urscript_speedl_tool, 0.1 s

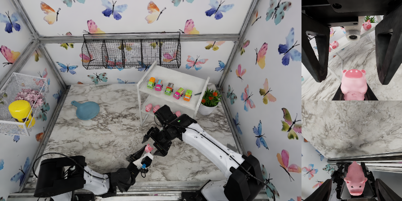R -6 711 310, -57 82 -5, 71 46 -54, 69. L -21 741 311, 53 3 85, 73 49 -48, 23. Camera 893, 0 77 63, 100 0 0

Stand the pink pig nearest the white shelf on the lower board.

speedl(in_tool([0.004, 0.004, 0.001, 0.00, 0.00, 0.00]), a=5) # right
rq_move(54) # right
speedl(in_tool([0.010, -0.017, 0.005, 0.06, 0.00, -0.05]), a=5) # left
rq_move(198) # left
